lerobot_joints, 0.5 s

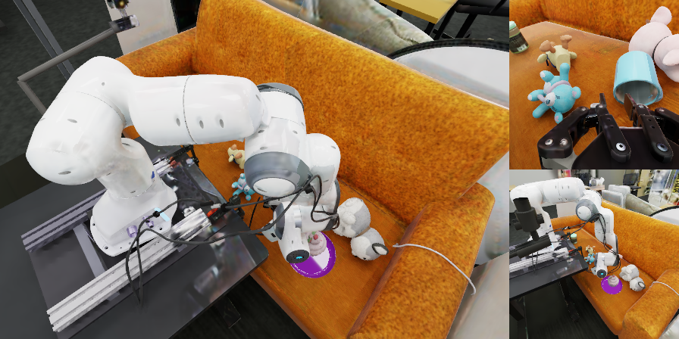R joints -43 83 5 -100 80 122 11, 415 -89 73, 47 74 -48, 76 -61 -21, 32. Camera 1 -451 1056, 35 43 -83, 78 -63 0
{"j1.pos": -43.2, "j2.pos": 82.7, "j3.pos": 4.5, "j4.pos": -99.6, "j5.pos": 79.8, "j6.pos": 122.1, "j7.pos": 11.4, "grip.pos": 36}

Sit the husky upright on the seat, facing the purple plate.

{"j1.pos": -39.3, "j2.pos": 69.4, "j3.pos": -0.4, "j4.pos": -105.5, "j5.pos": 70.9, "j6.pos": 122.6, "j7.pos": 7.0, "grip.pos": 73}
